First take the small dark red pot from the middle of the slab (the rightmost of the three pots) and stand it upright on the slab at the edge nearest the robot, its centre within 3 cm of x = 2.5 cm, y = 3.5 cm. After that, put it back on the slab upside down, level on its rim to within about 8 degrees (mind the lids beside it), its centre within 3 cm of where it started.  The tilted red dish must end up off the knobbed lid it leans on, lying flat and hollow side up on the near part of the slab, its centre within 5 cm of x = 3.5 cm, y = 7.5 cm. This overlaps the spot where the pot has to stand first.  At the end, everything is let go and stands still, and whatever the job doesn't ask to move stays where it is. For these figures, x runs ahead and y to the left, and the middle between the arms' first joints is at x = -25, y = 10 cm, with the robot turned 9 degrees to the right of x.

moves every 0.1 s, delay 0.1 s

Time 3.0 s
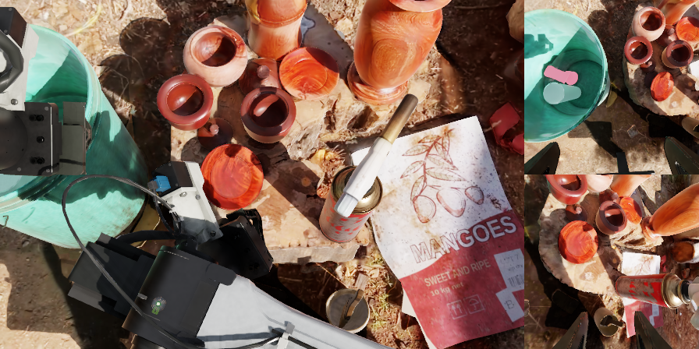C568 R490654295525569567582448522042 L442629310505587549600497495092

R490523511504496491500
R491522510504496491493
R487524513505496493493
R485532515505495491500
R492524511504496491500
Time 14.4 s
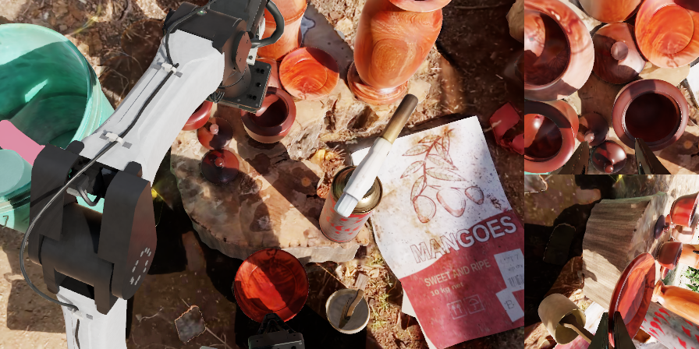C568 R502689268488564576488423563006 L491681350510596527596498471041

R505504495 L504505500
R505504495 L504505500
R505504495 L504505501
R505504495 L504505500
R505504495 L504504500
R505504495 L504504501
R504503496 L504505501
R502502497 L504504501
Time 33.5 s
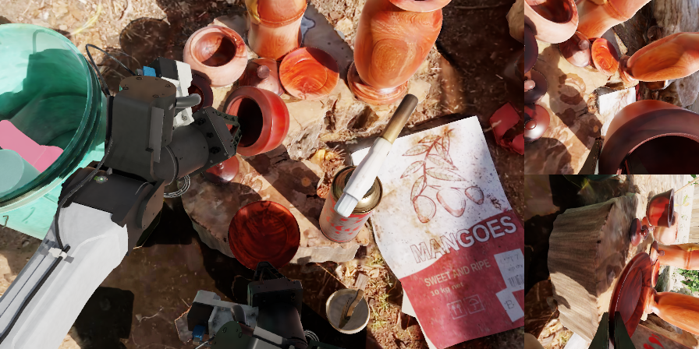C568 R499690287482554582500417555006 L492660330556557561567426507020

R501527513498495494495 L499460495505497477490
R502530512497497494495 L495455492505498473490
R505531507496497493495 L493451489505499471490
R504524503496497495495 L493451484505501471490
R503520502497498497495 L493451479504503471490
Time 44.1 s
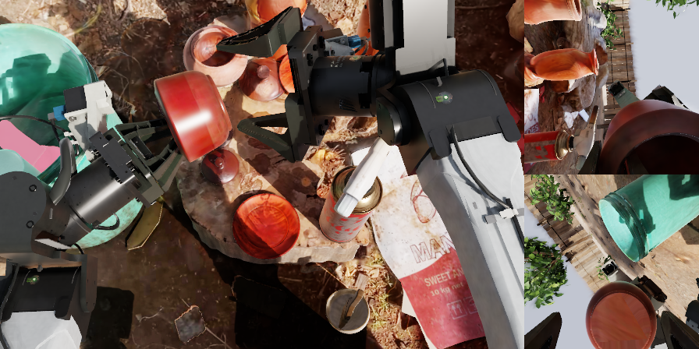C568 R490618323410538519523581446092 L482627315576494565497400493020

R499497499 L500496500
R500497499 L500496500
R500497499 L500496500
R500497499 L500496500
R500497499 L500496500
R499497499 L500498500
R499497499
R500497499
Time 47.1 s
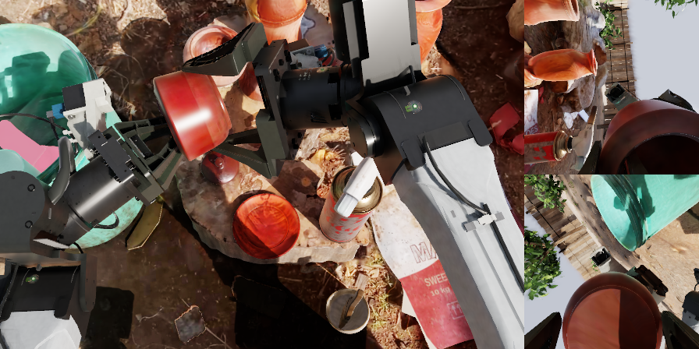C568 R482617316408538510527581448092 L482626315576493565497400492020

R499500498
R500500498
R499500498
R499500498
R500500498
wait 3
R500500498500499500492
R500500498500499500492
R500500499500500500484
R500500499500500500484
R500500499500500500492
R500500499500499500492
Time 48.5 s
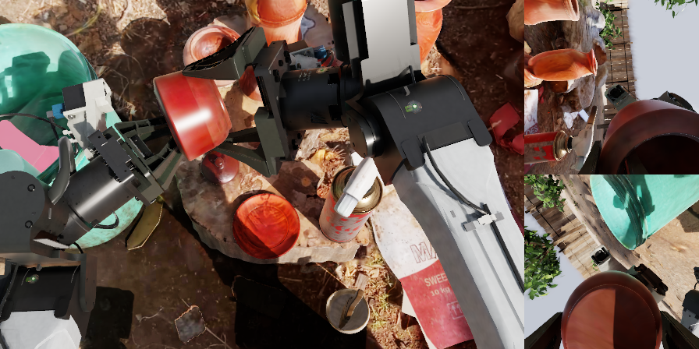C568 R482618316408538510527580447085 L482626315576493564497400492020

R500500499500500500492 L500500500500500500518
L500500500500500500518
L500501500499500500513
L500503501
L500502501
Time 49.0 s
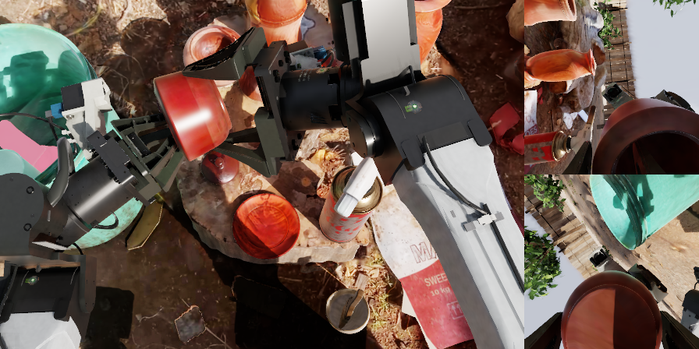C568 R482618316408538510527580447085 L482625315576492564497400491037

L500503501
L489504493498497500500
L479505485498495500500
L470507479499490500500
R502501502 L467513478497486499500
R504502505 L475514484497488499500
R503501503 L478517497494491506513
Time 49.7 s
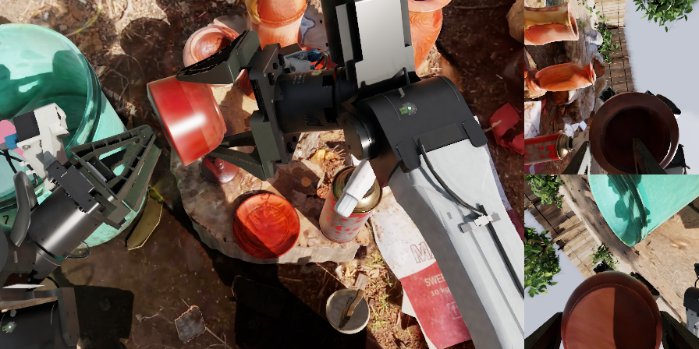C568 R481617315408537508528580447085 L472622308566490574500401487037

R503500502 L476524510490492512513
R502512511502503494490 L473516514494493518512
R502523520502506488490 L475502513501496523506
R502526523503507487490 L481501511503498521500
R501527528506508485490 L480503508502500522500
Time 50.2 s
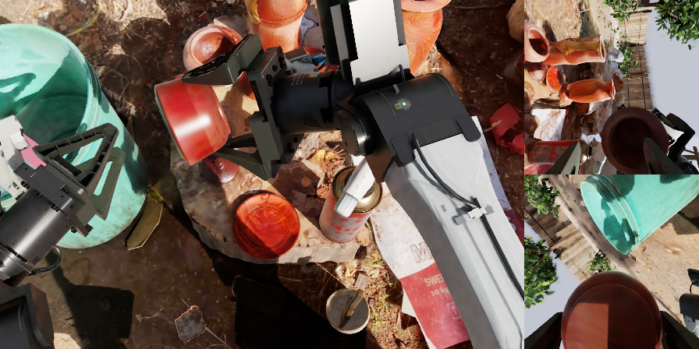C568 R482626319412547512532575442085 L460628311555510583514401502055

R500523528508508483490 L478505506500500522500
R499519525507507485490 L479503506501501520500
R502520528508507482490 L477501502501504522500
R504521529509507480490 L473501497499506524500
R503512524509505484490 L479499498502507521500
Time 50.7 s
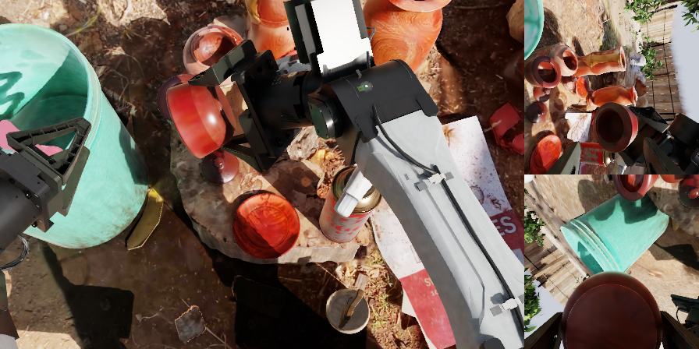C568 R482639326425563519542568440085 L451630312549527582530406513055

R505516525509505483490 L482493495506510522500
R507519527509505481490 L483492489503511519500
R506512523509504484490 L486490492505510516500
R508515523509504481490 L488492497508510515500
R510516524509503479490 L493495496505509512500
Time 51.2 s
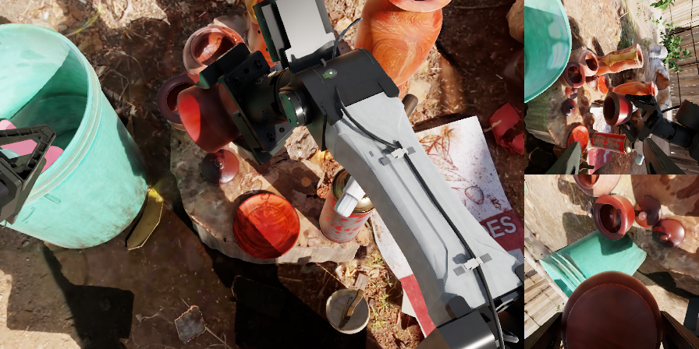C568 R484650332443578525553559439085 L443628308548540578548414515055

R511520526510503475490 L495497497504507508500
R514524527510504473490 L498499500504506505500
R517521526510503472490 L500501500503504502500
R518517526510503471490 L501502500501503500500
R519513526511502471490
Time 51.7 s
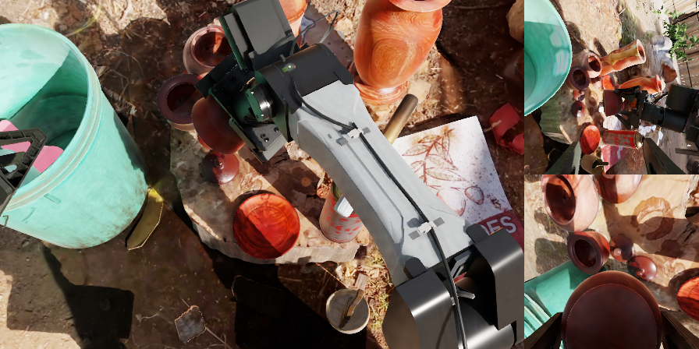C568 R488665338473591530569540439085 L441627307548542577557418509055

R519511525511501471490 L501501500
R520509523511501470490
R521508523511500470490 L501501500
R521505522511500470490 L501502500500502498500
R520502521511499469490 L501502501500502498500
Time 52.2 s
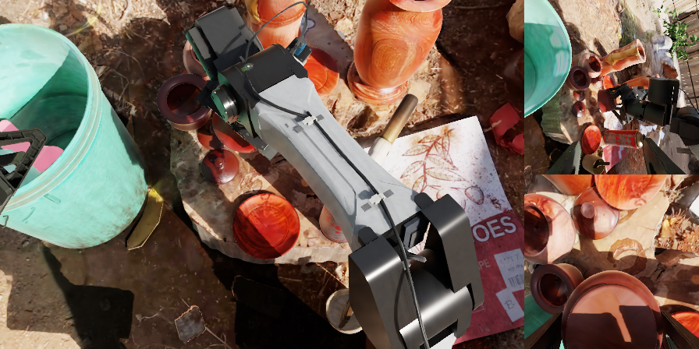C568 R493674342501594535579521442085 L441627307548542577558419509055

R519501521511499470490 L502502501500502497500
R517501520511498470490 L502502501500502497500
R514503517509499478490 L502502500500502497500
R511503514508500486490 L502502500500502497500
R508502512507500492490 L502502501500502497500
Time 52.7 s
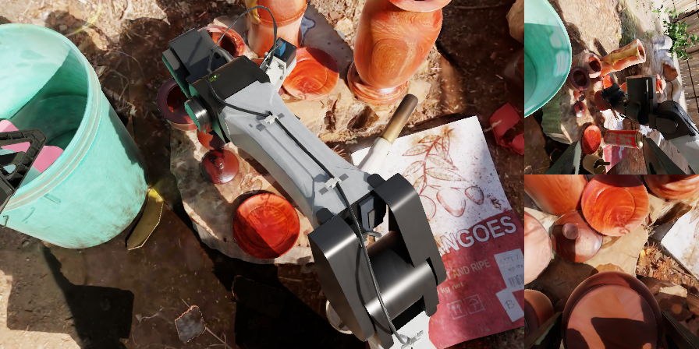C568 R497681346527587541584500445085 L441627307548542577558419509055

R508504509505500493490 L502502501500502497500
R509508504502500493490 L502502500500502497500
R508506504502500494490 L502502500500502497500
R508508504502501494490 L502502501500502497500
R508509504502501494490 L502502501500502497500
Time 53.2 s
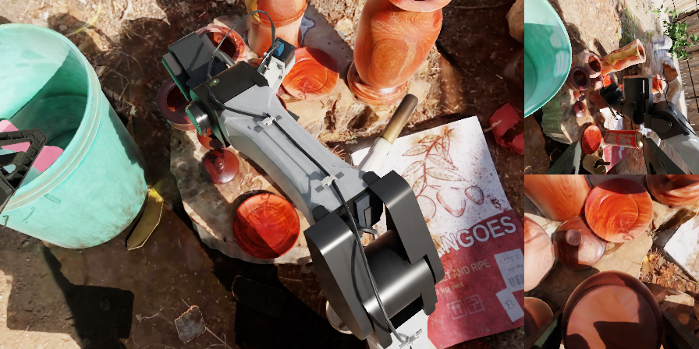C568 R497682347528585544584501445085 L441627307548542577558419509055

R508510504502501494490 L502502500500502497500
R508508504502501494490 L502502500500502497500
R508505504502501494490 L502502501500502497500
R508502504502501494490 L502502501500502497500
R508501504502501494490 L502502500500502497500
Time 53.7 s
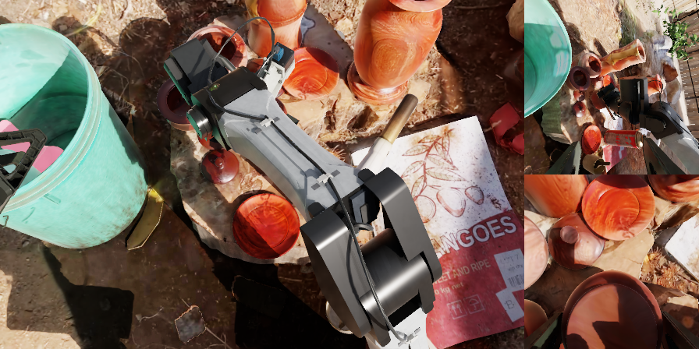C568 R497685347528585544584501445085 L441627307548542577558419509055

R507501504502501494490 L502502500500502497500
R507501504502501494490 L502502501500502497500
R507501504502501494490 L502502501500502497500
R507500505503501495490 L502502501500502497500
R507499505503501495490 L502502500500502497500
R506499504502500495490 L502502500500502497500
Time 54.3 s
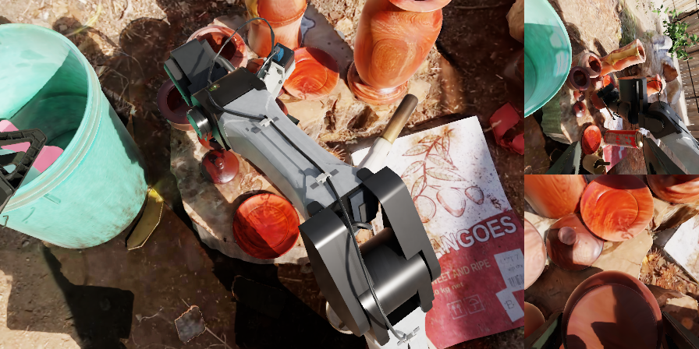C568 R498685347529585544584500445085 L441627307548542577558419509055

R505500503502500496490 L501502500
R505500503502500496490 L501502500
R505500503501500496490 L501502500
R505500502501500496490 L501502500
R505500503501500496490 L501502500
R505500503501500497490 L501502500
R504500503501500497490 L501502500
R505500503501500497490 L501502500
R505500503501500497490 L501502500
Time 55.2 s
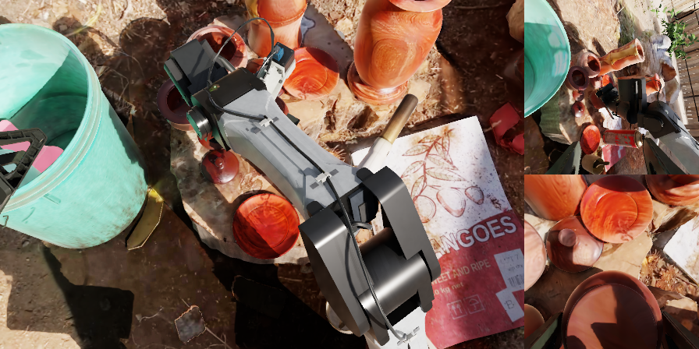C568 R498685348530584545584499445085 L441627308549541576557418508055

R505500503501500497490
R504500502501500497490
R505500503501500497490
R505506503501501497490
R504512504501501497490
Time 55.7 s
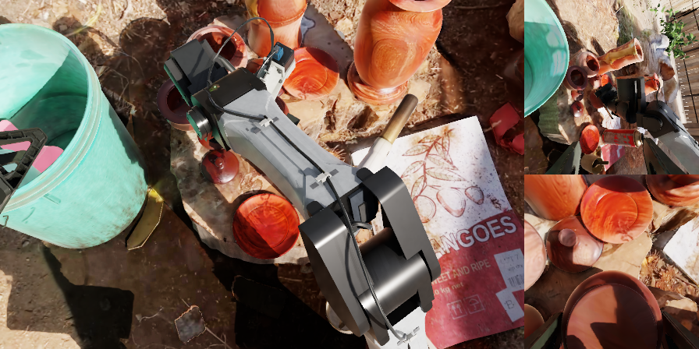C568 R498685348530584545584499445085 L441627308550541576556418507055

R505515504501501497490
R506513502500501497490
R506510502501501497490
R505508503
R505508502
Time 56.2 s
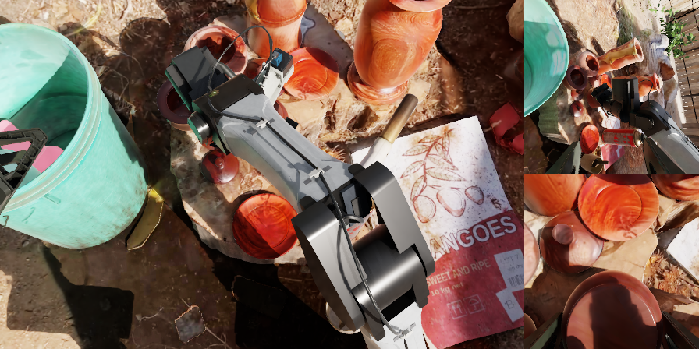C568 R498690349530584546584500445085 L441627308550541576556418507055

R506510501500500497490
R505510501
R505509502
R505506502
R505505501
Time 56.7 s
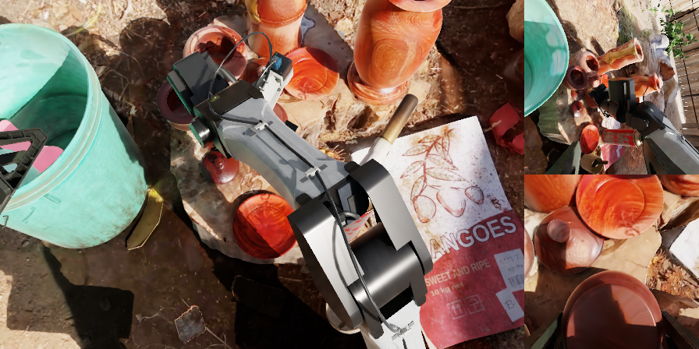C568 R498692349530584546584499446085 L441627308550541576556418507055

R505505501
R505505500
R505505500
R505505500
R505505500
R505505500
R504505500
R503504499
R502504499
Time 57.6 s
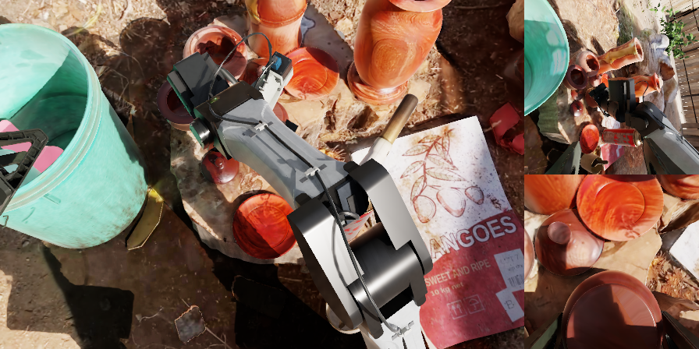C568 R498692349531583547584499446085 L441627307550541576556417508055

R502504499
R502504499
R502504499
R502504499
R502504499
R501504499
R501504499
R501504499
R501504499
R501502499500500500514
R500500500500500500508
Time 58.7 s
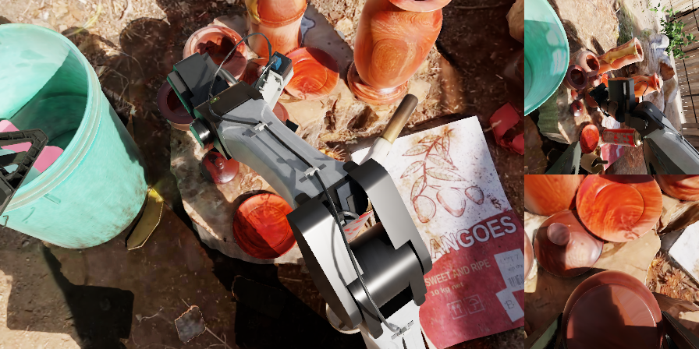C568 R498693349532582547584498446085 L441627307550541576556417508055

R499491499501499500506
R497478500503499502500
R495463497505498503500
R493449495507497504500
R490433486509497505500
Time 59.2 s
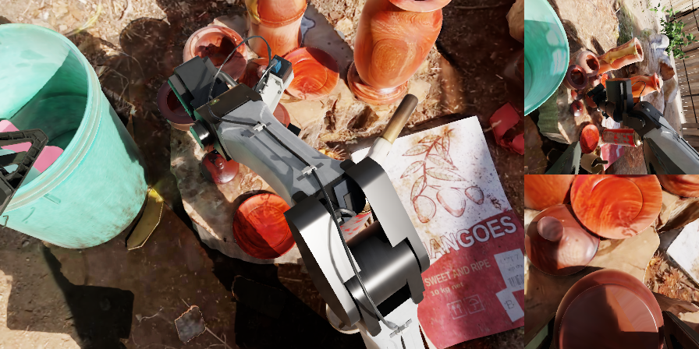C568 R499694348533583545584496446092 L441627307550541576556417508055

R484421479511496507500
R478417469512496508500
R476419464511497508500
R482443475509499507500
R487465490508502507500
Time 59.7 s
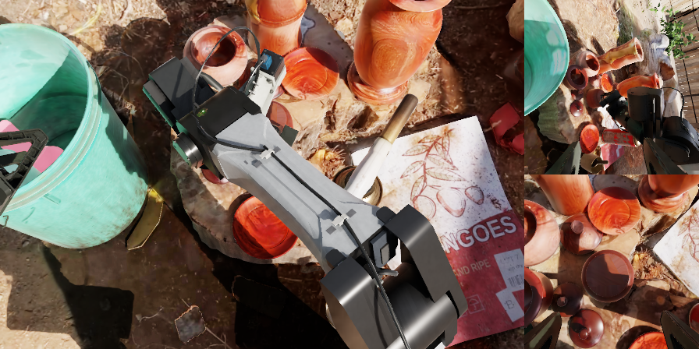C568 R494672336529581551588498453092 L441627307550541576556417508055

R493479500506503507500
R494481501505503506500
R494481501505502506500
R494481501505502506500
R494481501505501506500
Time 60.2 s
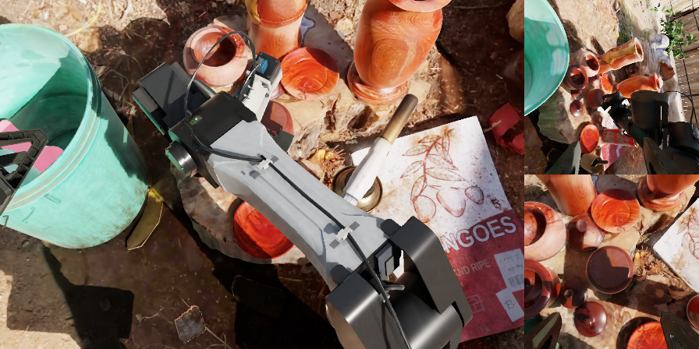C568 R494671335529580552587500451092 L441627307550541576556417508055

R494481501505501506500
R494481501505501505500
R494481501505501506500
R494481501505501506500
R494481501505501506500
R494481501505501506500
R494481501505501506500
R494481501505501505500
R495482501504501505500
R495484501504500504500
R495486501503500503500
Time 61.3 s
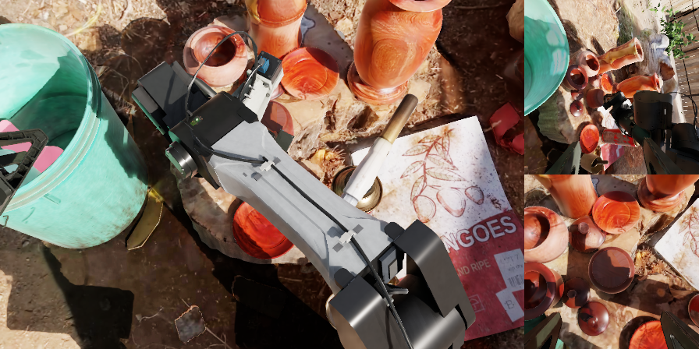C568 R494670335528580553587502450092 L441627307550541576556417508055

R495487501503500503500
R495487501503500503500
R496487501503500503500
R496487502503499503500
R496487502503499503500
R496487501502499503500
R496487501502499502500
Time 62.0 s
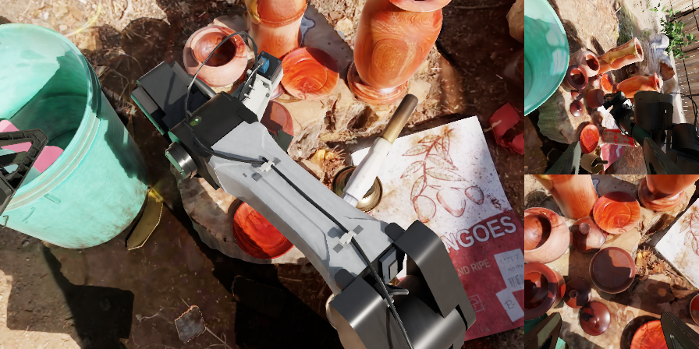C568 R493669335528580553586503450092 L441627307550541576556417508055

R496488501502499502500
R496488501502499502500
R496488501502499502500
R496487501502499502500
R496487501502499502500
R497489501
R497490500
R498490500
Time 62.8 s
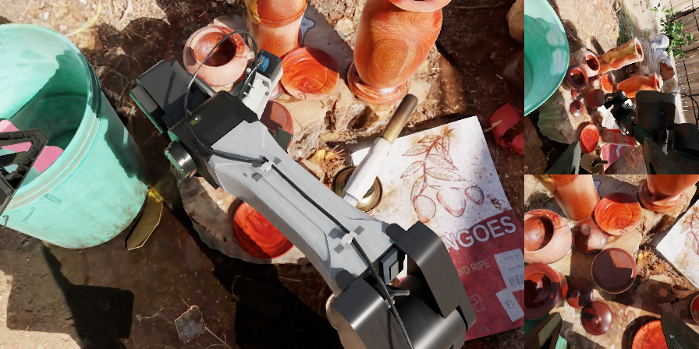C568 R493669336527580554586504450092 L441627307550541576556417508055

R498490500
R497490500
R498490500
R497490500
R498491500
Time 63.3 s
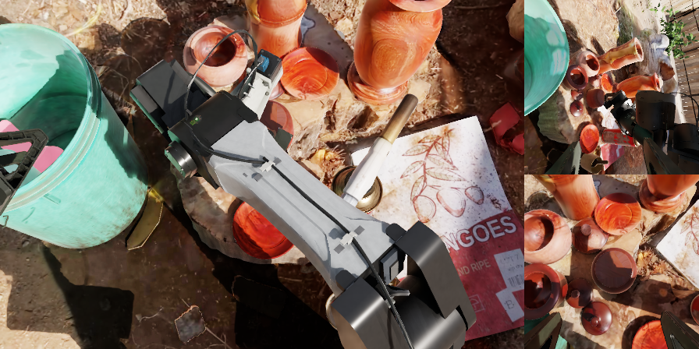C568 R493669336527580554586504450092 L441627307550541576556417508055

done
